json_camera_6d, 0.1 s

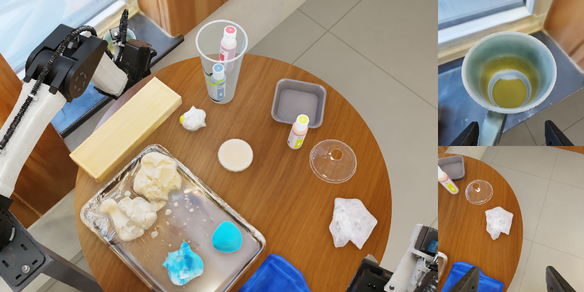R 237 173 630, 30 -29 91, 91 39 -17, 63. L -257 -236 1275, -25 -46 85, 95 -31 11, 62. Camera 851, 0 -41 -91
{"right": {"position": [0.237, 0.173, 0.630], "rotation": [0.300, -0.875, -0.379, 0.906, 0.386, -0.174], "gripper": 0.063}, "left": {"position": [-0.257, -0.236, 1.275], "rotation": [-0.213, -0.835, -0.508, 0.945, -0.308, 0.108], "gripper": 0.062}}

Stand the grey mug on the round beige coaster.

{"right": {"position": [0.237, 0.173, 0.630], "rotation": [0.300, -0.875, -0.379, 0.906, 0.386, -0.174], "gripper": 0.064}, "left": {"position": [-0.261, -0.229, 1.279], "rotation": [-0.198, -0.855, -0.480, 0.945, -0.297, 0.138], "gripper": 0.062}}
